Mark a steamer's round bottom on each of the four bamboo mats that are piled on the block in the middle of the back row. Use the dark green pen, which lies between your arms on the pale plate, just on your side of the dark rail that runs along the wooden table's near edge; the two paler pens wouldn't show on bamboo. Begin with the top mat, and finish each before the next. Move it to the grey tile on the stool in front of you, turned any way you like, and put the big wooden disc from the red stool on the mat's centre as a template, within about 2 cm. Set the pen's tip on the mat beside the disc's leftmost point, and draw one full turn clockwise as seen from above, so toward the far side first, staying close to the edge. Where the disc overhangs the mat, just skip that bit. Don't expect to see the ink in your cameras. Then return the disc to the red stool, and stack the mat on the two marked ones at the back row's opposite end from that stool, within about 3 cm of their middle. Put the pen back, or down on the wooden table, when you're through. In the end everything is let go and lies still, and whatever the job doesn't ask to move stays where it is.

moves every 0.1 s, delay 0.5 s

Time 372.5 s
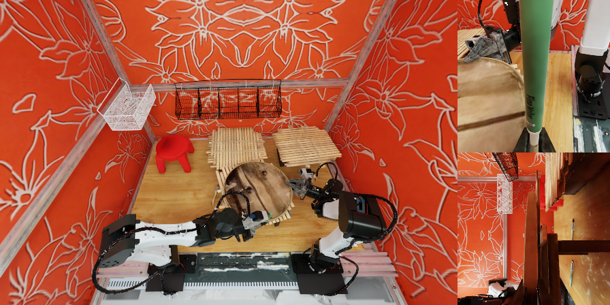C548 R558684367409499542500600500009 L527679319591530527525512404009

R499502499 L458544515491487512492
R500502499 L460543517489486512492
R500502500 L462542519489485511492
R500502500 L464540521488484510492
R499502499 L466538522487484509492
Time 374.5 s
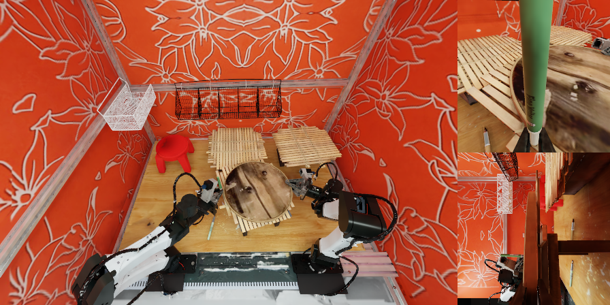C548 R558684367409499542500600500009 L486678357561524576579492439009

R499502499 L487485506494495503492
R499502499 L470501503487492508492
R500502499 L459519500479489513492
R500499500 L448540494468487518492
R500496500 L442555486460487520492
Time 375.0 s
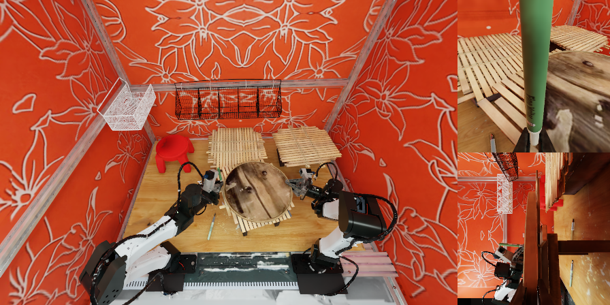C548 R558684367409499542500600500009 L486675364556528578582491444009

R500488500 L439564477453486520492
R500481500 L439568470448486519492
R500473500 L442567464444486516492
R500467501500499501492 L444563459442485513492
R500467502 L446557456442485510492
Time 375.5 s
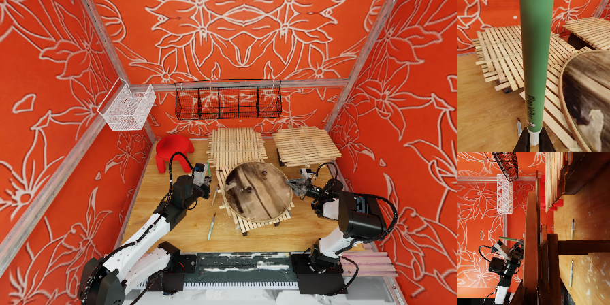C548 R558684367409500542500600500009 L469676366538547580592491461009

R500471502497499503492 L449551454443484507492
R500477501496499503492 L452545454445484504492
R500480501496499503492 L455539454446485502492
R500481501497499503492 L463533457453488501492
R500481501498499502492 L471528460459491500492
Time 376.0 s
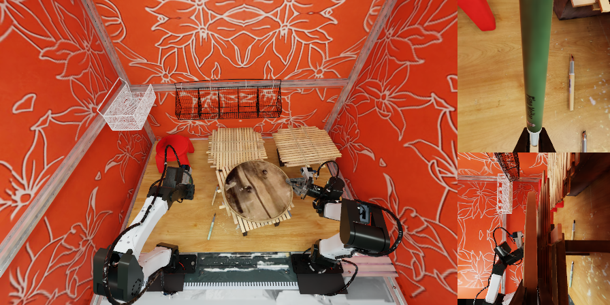C548 R558680367410500543502600504009 L444696361510590543599494491009

R500480501498499502492 L483524465469495500492
R500480502498499502492 L491521470476497499492
R500483501 L497516474482499499492
R500491500496499503492 L500514477485500499492
R499498499494499503492 L501510478486500500492
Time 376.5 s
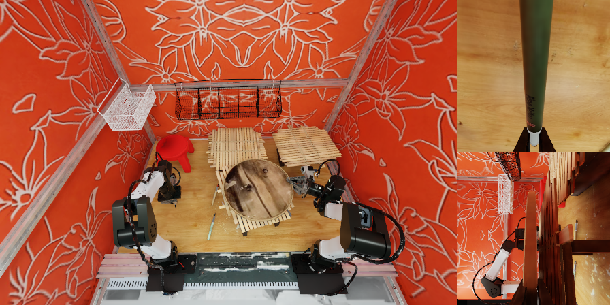C548 R558679367410501543502600501009 L425712353504600493599497516009

R499499499496499502492 L502509477486501500492
L502507475485501499492
L503507475485500499492
L503507474485500499492
L503506474485500499492
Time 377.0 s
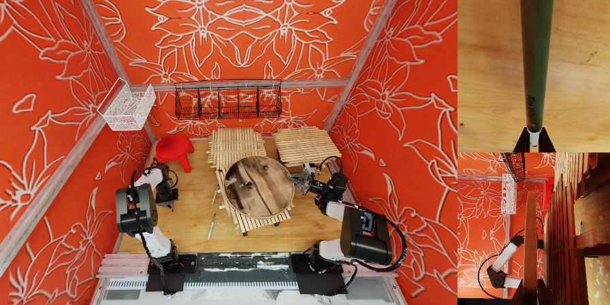C548 R559674367410500543501600502009 L422717352505599485598498520009

L503504475487500499492
L503501479489500499492
L502499484492500499492
L502498489494500500492
L501498493497500500492
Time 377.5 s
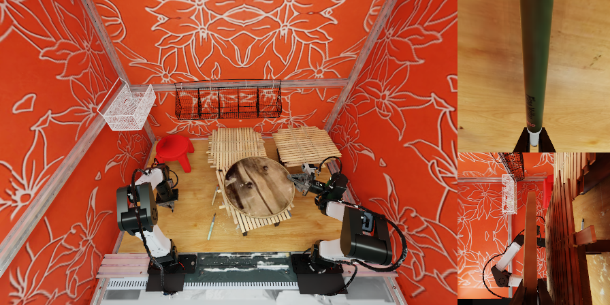C548 R558674367409500542500600500009 L422719351505598482598499519009

L500498497
hold
hold
hold
hold
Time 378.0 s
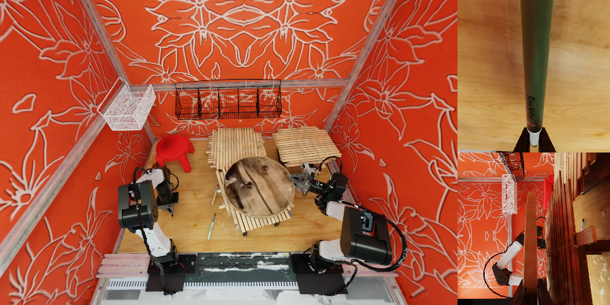C548 R558674367409500542500600500009 L423719346505596473598500519009

R500497497500503500492 L500503503
R501495494500506500492 L499507505502500500492
R501491488500512500492 L499512506
R502494483498517501492 L499517506
R503500484494518503492 L500518504
R506505490493518503492 L500517504
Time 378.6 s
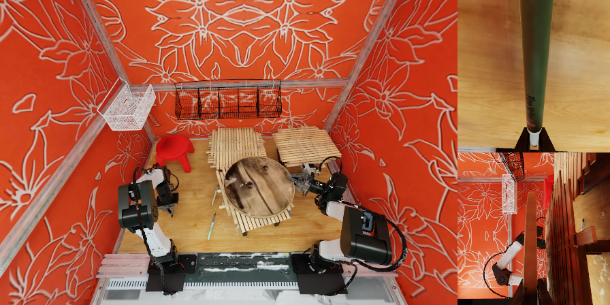C548 R558674367409500543500600500009 L423719346505596472598500519009

R506511498490514504492 L500512504
R506515503489512504492 L500509504502500500492
R505517505490508504492 L500505503
R504516505492506503492 L500504503
R502514504494504502492 L500504503501500500532
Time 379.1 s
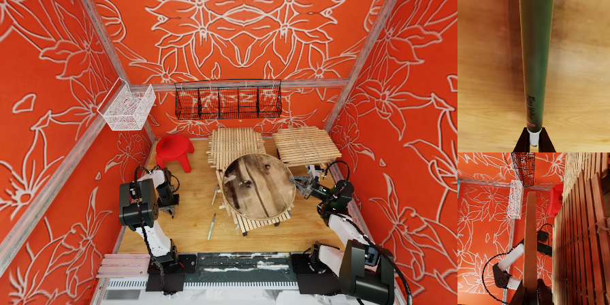C548 R558665359416497554503599510009 L423723345505596472598500519009

R502511503495503502492 L500504503501500500532
R501510502496502502492 L500504503501500500523
R500508501497501501492 L500503502
R500505501 L500502502
hold
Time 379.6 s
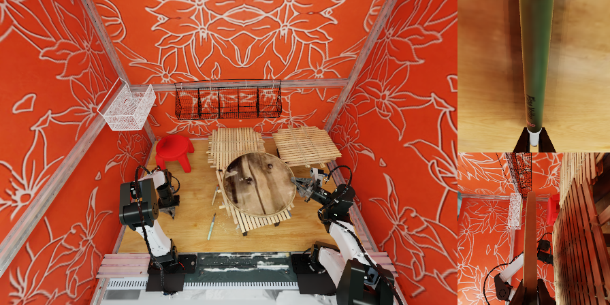C548 R559666359421499561501600504009 L423724345505596472598500519017

L500496500
L500491500
R499498499 L500479501
R499498499 L501467500
L505456502505495498500
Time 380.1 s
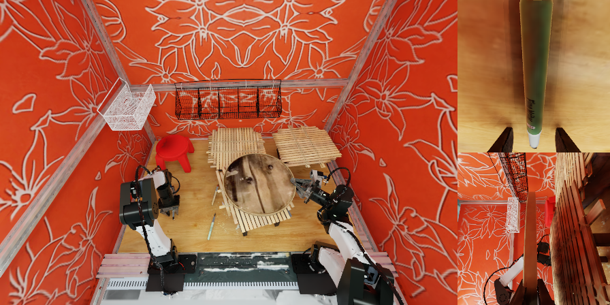C548 R560669360422500563500600500009 L423725346505596473598500519040

L510450502509491496500
L522454501516483491500
L533460501521477485500
L543466503525472478500
L549470506528470472500
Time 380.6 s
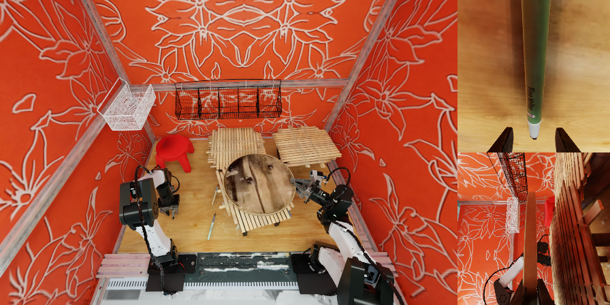C548 R560669360422500563500600500009 L422721346505596473598500520040

L552468513531471466506
L554464519533474461506
L556458522533480457505
L557452524534486454500
L556446521532495452500
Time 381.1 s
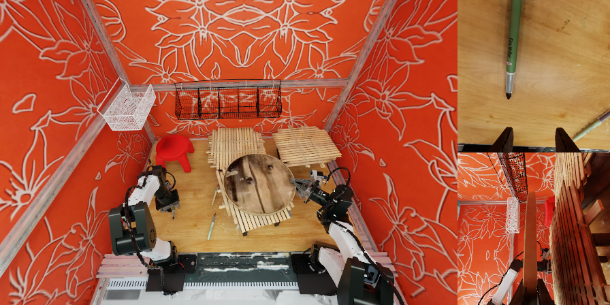C548 R560669360422500563500600500009 L433707344522597501588479542040

L556440518532503452500
L551436513530511456500
L548434507529517460500
L541433502527522466505
L537435496527525471505
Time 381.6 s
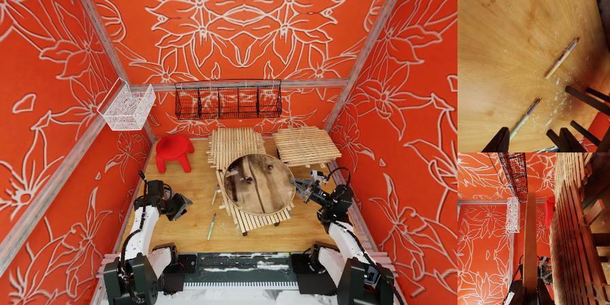C548 R560669360422500563500600500009 L451699345555571543553430548047

L533437492525527476505
L530442488524528481500
L526449487522526486500
L523454486521523489500
L521462488519518493500
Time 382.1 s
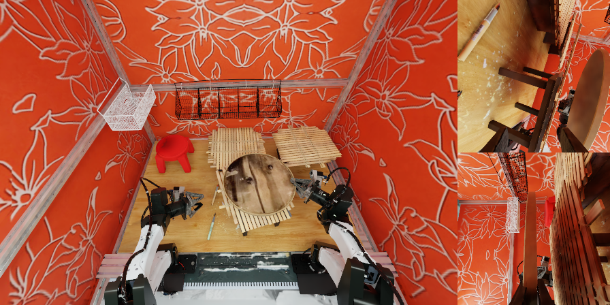C548 R560669360422500563500600500009 L467686348584527547517405526052

L519468491518514495500
L515475495515509497500
L512478499514506498500
L507479499514503498500
L504479500513502499500
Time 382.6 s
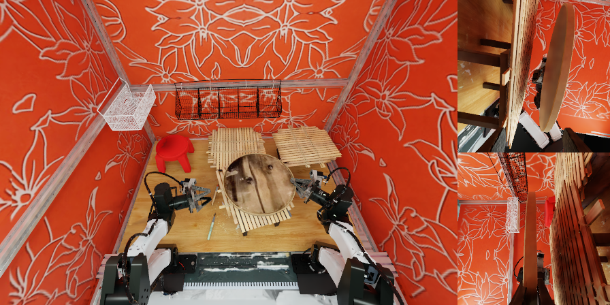C548 R560669360422500563500600500009 L477676347596506526502401514054

L502479501513501499500
L502480500512501499500
L502480500512501499500
L501480500512501499500
L501481501512501499500
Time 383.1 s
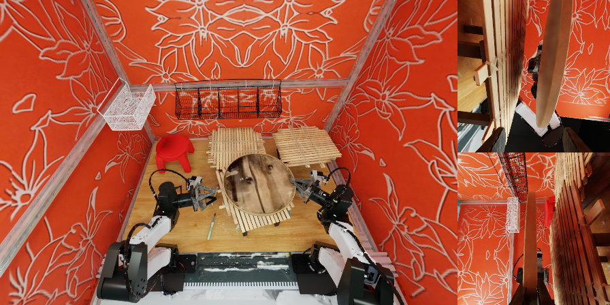C548 R560669360422500563500600500009 L481674346598503519501401511054

L501485500509501499500
L500492499506501500500
L500498499
hold
hold
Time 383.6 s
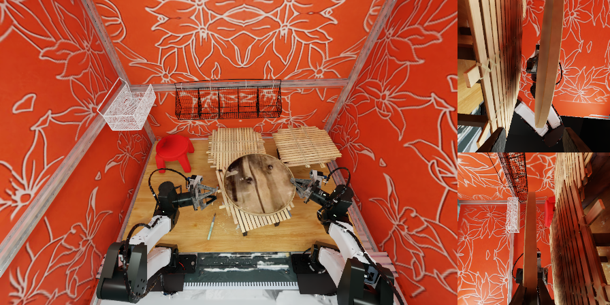C548 R560669360422500563500600500009 L481671346598502519501400506054

L500502499
hold
hold
hold
hold
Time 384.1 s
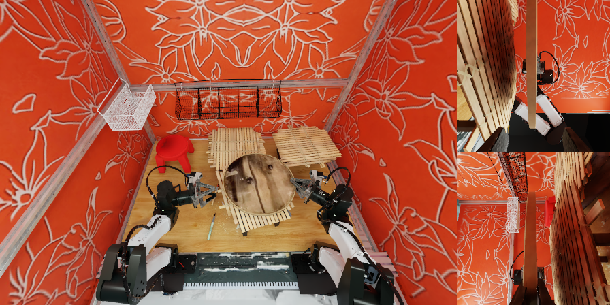C548 R560669360422500563500600500009 L481669346598500518501400500054

hold
hold
hold
hold
hold
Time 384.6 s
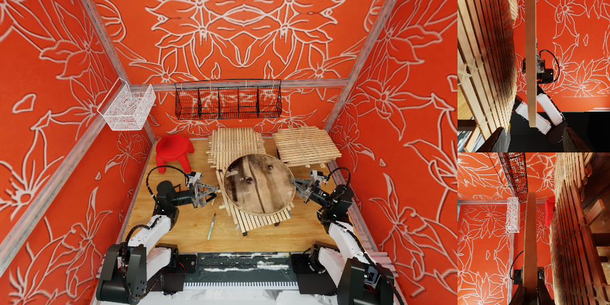C548 R560669360422500563500600500009 L481669346598500518501400499054

hold
L502498503501499499500
L504496506502498499500
L509495511502497499500
L513493514503496499500
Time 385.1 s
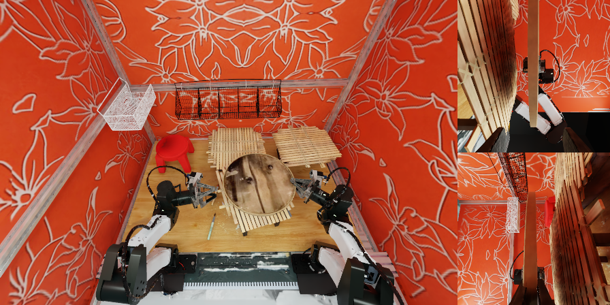C548 R560669360422500563500600500009 L481669346598501518501400500054

L518494517503496499500
L520495518503496499500
L520497517503497499500
L518497515503497498500
L513496511503497498500
L509495508503498498500
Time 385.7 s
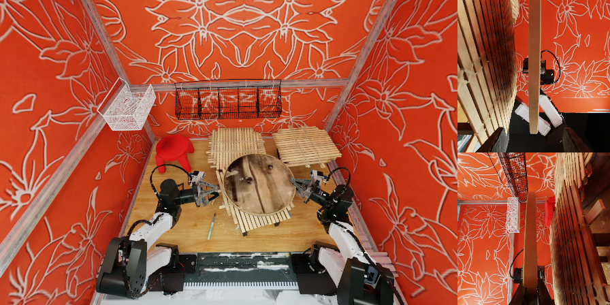C548 R560669360422500563500600500009 L485669348599501517501400501054

L504494505503498499460
L502495503502498499460
R500500500500500500508 L501496502502498499466
R500501500 L501496501502498499486
R500501500499500501514 L500498501501498499492
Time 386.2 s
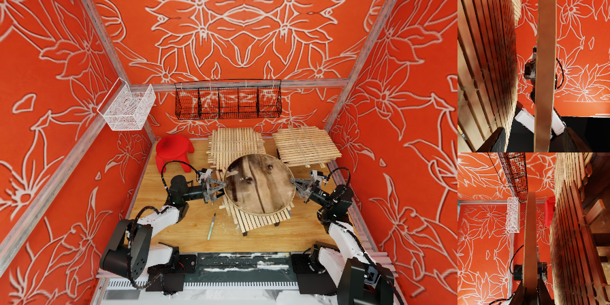C548 R560669360422500563500600500009 L492671352599502516502400502054

R500501500500500501512 L500498501501498499492
R501504500499501500525 L501498501501499499492
R501508500498501499518 L500498501
R503513500496502500526 L500497500
R504518500493503500517 L499495500503499499492
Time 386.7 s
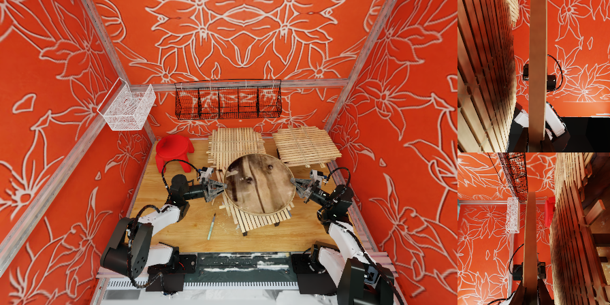C548 R560669360422500563499600499014 L493670353599501516501400501009

R513518498493507501516 L500495499503499499492
R522519497493511501508 L500494498503500499492
R530520495495514500500 L500494497504501499492
R533524494497514500500 L500494497504501499492
R531536498494511501500 L499495498503501499492
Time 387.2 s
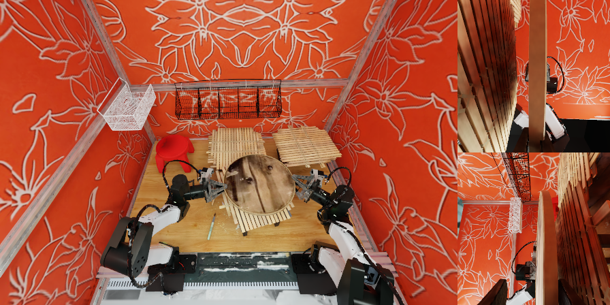C548 R560667360422498563499600502055 L493671353598502518502400503009

R526547502491507503500 L499495498503501499492
R514555503490498504500 L499495499503501499492
R505557500491492504500 L500495498
R495549495495488502494 L500497498
R489538491500486499494 L500498499
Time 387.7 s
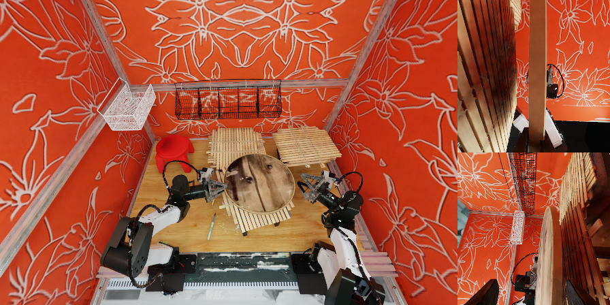C548 R570665358434495575503600509063 L493671353598502519501400503009

R484523488503487497500
R481517487503488497500
R481513487502490498500
R484515489499492500500
R490516491496496501500
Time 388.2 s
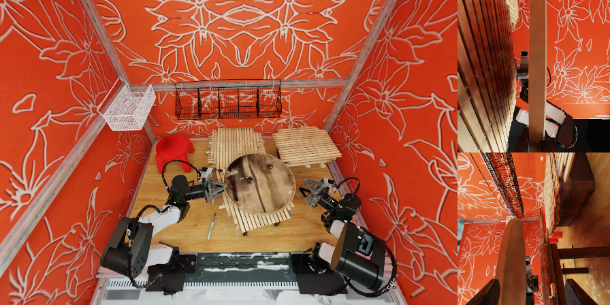C548 R574683362429500570497600497058 L493670353598500518500400500009

R494515492495498502500
R496515492494500503500
R496516493493500503500
R496517493492500503500
R496518493491500504500
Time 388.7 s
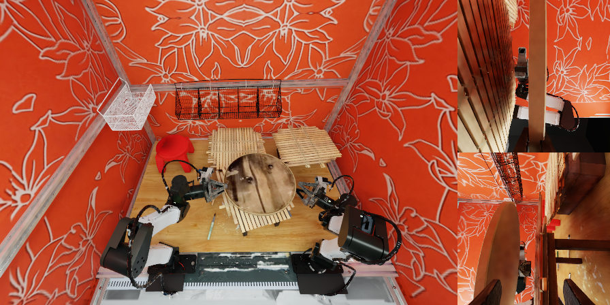C548 R569683360421498561501600505058 L493670353599500517500400500009

R497516494492500503500
R498511496494500502500
R500507499496500501500
R500503499
hold
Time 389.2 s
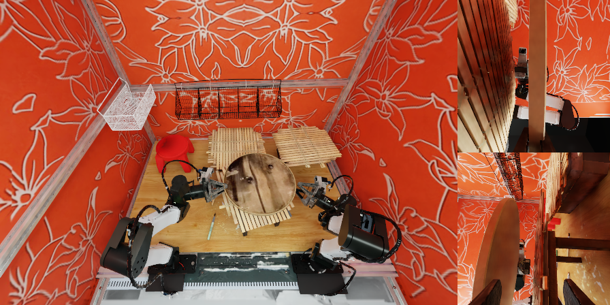C548 R569684359420498561501600505058 L493670353599500517500400500009

hold
hold
hold
hold
R499498503502500500500 L494501504500498500492
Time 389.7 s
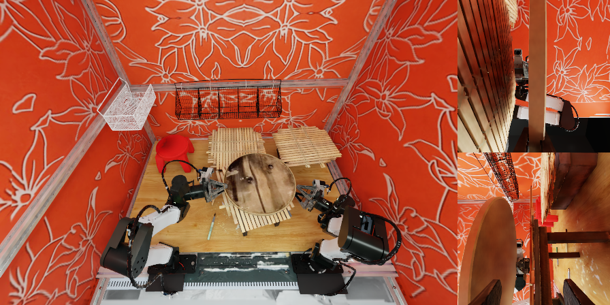C548 R568687359420500561499600499058 L493670353599500517500400500009

R497496505502499499500 L488502508500495500492
R491496505502496500500 L472504517500489500492
R485495504502494500500 L460505523499485500492
R480495504502492500500 L448505528500481500492
R478493505503491499500 L443503529502480500492
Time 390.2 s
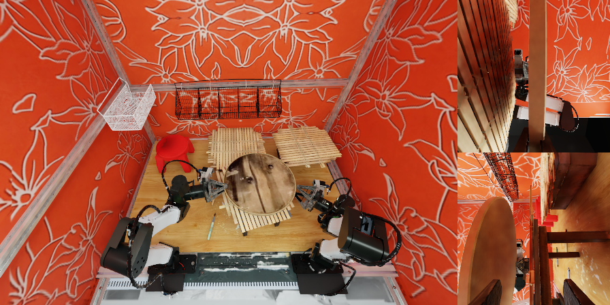C548 R568687359420500561500600499058 L493670353598500518500400500009

R479493505503492499500 L442503528502480500492
R481494506502493500500 L444503527503481500492
R486498504500495500500 L445505527502482500492
R490500503500496500500 L444506528501483501492
R496499503500498500460 L443503529502483501492
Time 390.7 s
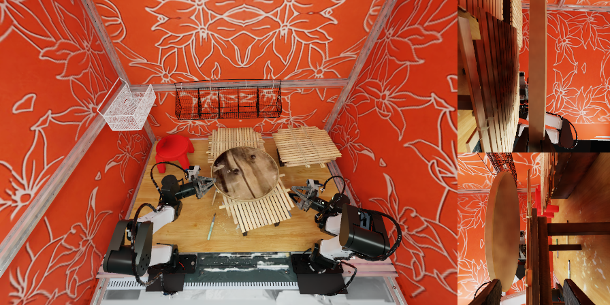C548 R561687357414500551500600500058 L475672365591501542500400503009

R499499503500500500460 L442498532504483502492
R500496504500501500463 L440495535506483503492
R500493505500501500482 L438494536507482503492
R500488505500501500495 L436495536507482504492
R501483505499501501495 L436496536506482504492
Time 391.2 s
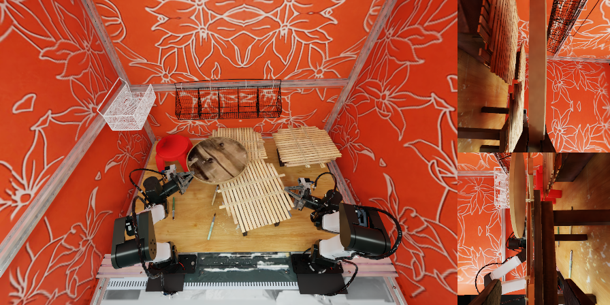C548 R554687356409500542500600500038 L449677376574503568498400506009

R501475506501501500495 L438496534506484504492
R501471506 L439495533506484504492
R501475506 L447496528506487504492
R501483506 L454496525505489504492
R501491506 L467496519507492505492
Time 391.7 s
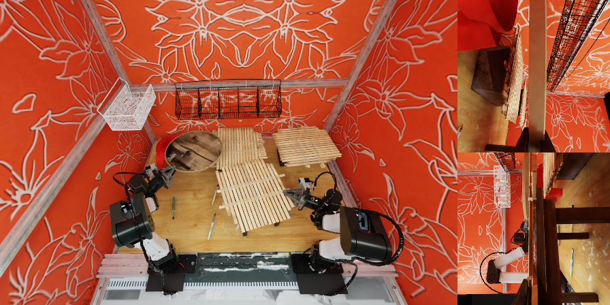C548 R554685355409500542500600499006 L423680390554503584497400506009

R501493507 L475497515508494506492
R501491506 L488506507507497506492
R501489506 L497514502505499504492
R501489506504501500495 L500512501504500504492
R501488507504501499495 L501510501504500504492
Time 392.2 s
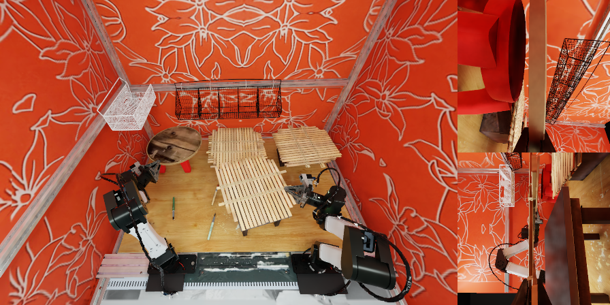C548 R554679355409500542500600499006 L402684400537503593496400505009

R501490506504500500495 L500508501503500503492
R501493504 L500506501
R500498501 L500504501
L500502501
L500502501500501500540
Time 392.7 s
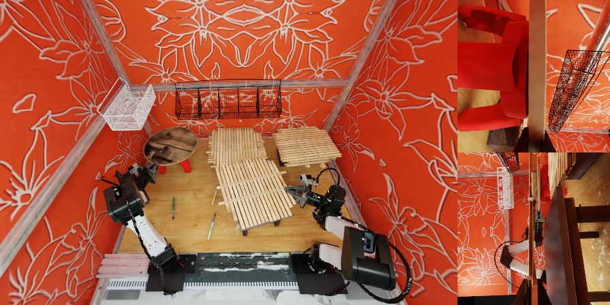C548 R554678356410500543499600498006 L399689402535501594499400502009

L501502501500501500540
L500504501499500500540
L501509500496500498521
L501512500495501497514
L501512500495501497500
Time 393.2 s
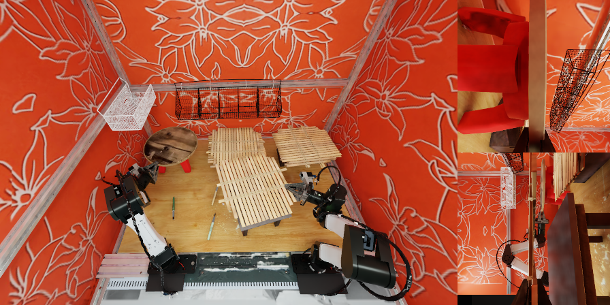C548 R554676357409499543499600501006 L399689402535500594500400500021

L501512500495500497500
L501510500496500497500
L500508500497500498500
L500506500
L500505500
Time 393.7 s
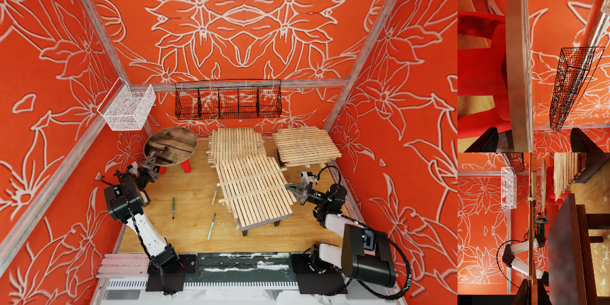C548 R554676357409499542499600501006 L399688402535498594503400497068

L501504500
L500503500
hold
hold
hold
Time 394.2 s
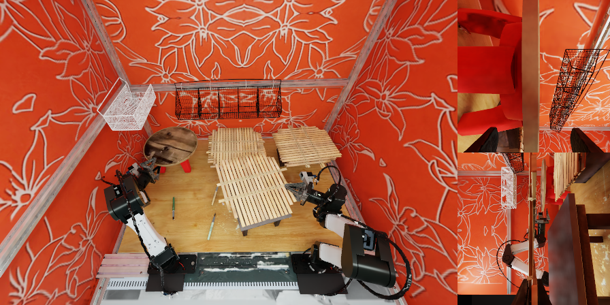C548 R554676357409499542499600501006 L399690402535500594500400500068

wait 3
R503500504499505500495 L495498494500495500500
R505500507499510500495 L491497489500491500500
R513501517499522500495 L488497479500484500500
R520501526499532500495 L484491471501478501500
R529502535499542500495 L499486471503481502500
R537502542499548500495 L514485476504487503500
R544502544499551500495 L538489485502494502500
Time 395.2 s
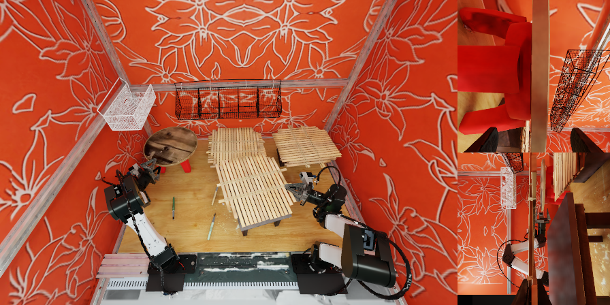C548 R554677357410499544499600499006 L399693401533502594498400503068

R550500545499553500495 L559493493499499500500
R554497543500553500495 L572493497498503500500
R556492541502553500495 L574496498496503499500
R558488540504554500495 L573502497494503499500
R559478540507555499495 L572507496492502499500
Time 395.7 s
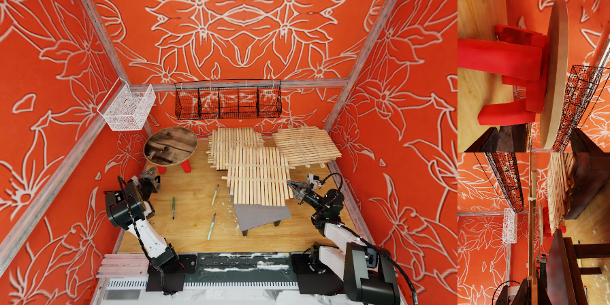C548 R560679367436502577498600497006 L402696390515508599495401509068

R561475539509556500495 L570508495492502500500
R563480534509557500495 L569509494492501502500
R557486526509553501495 L567508494493500503500
R551489519509549501495 L565506495494499505500
R543489509512541503495 L554500501496497505505
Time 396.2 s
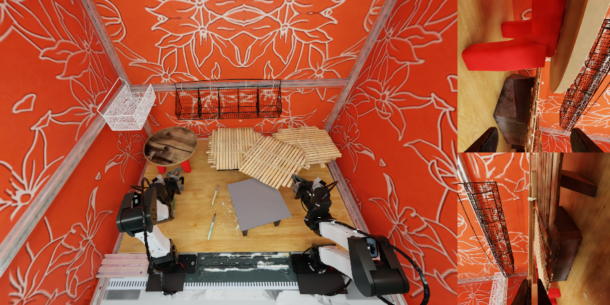C548 R572685381485510598500599489006 L439697389530514595498401515068

R537488503515535505495 L545497505498495504505
R527499496513524504495 L527500510498493503500
R518508494509515503495 L516503513497493503500
R510509496507508502495 L505502514498494501500
R506510497504504501495 L502498514499495500500
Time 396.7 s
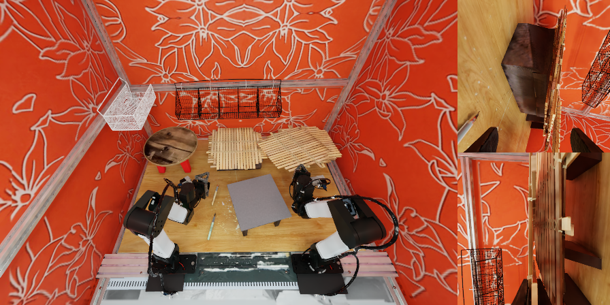C548 R587687394538507592500600492006 L473701385540525588507403524070

R505507498502503501495 L501497509500496499500
R505504500501503501495 L501496506500497498500
R505503500499503500495 L501495504
R505503500498503500495 L501494503
R505505499497503500514 L502494503
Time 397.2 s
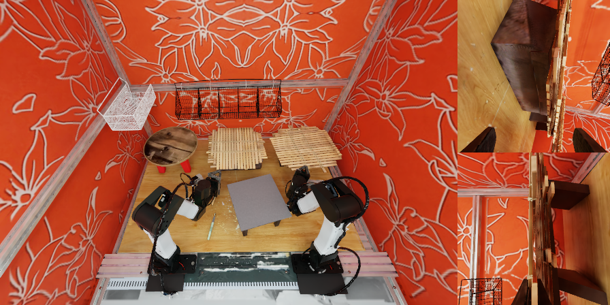C548 R592692394553501585498600500006 L481702388536528589511404526072

R505508499496503501500 L502494503
R505512497494502501510 L502494502
R505514495493501501500 L501496501
R501510498495496500515 L500497500
R496504501497491500515 L500498500
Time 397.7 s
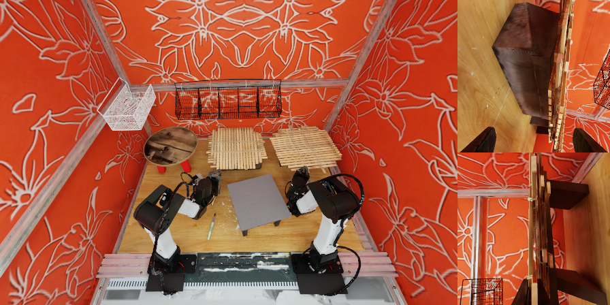C548 R592692394553501585498600500008 L481703389534529589511404527072

R494505503498483500519 L500498500
R494505503499477500512 L501497500
R500511499497478499509 L501497500
R502517496495481498500 L500498500
R504521497493489498500 L500498501
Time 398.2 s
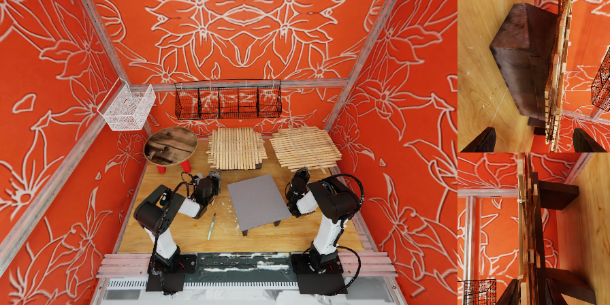C548 R591696394550506586497600495033 L481702390533529590509404527072

R505524499490496497500 L500498501
R505530502487499497500 L500498501
R506536504485500497500 L500498500
R508537511484500497500
R509537517484500497500
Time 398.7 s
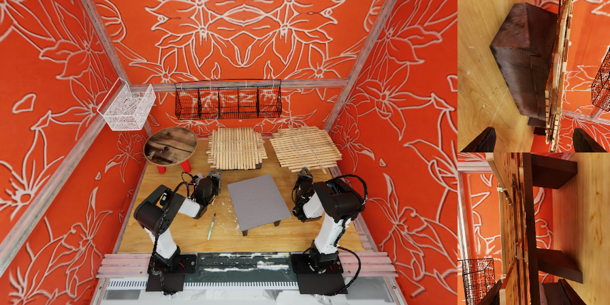C548 R591699393530507595496600494047 L482702390533529590509404527072

R509535520484500497500
R510537521483500497500
R509534518484500497500
R510532515484500498500
R508524509487500498507
